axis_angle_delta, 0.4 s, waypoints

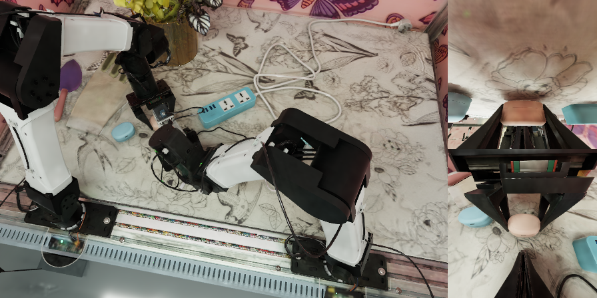R 224 125 24, 62 52 -59, 65 -76 1, 7. L 272 164 22, -30 -27 -91, 65 -76 1, 58. Camera -102 -69 700, 43 7 -90, 17 -98 0

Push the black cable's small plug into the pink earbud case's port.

right position: 0.0 0.0 0.3; rotation: 0.94 -0.31 -0.12 0.6; gripper: 0.0
left position: 0.0 0.0 0.0; gripper: 1.7
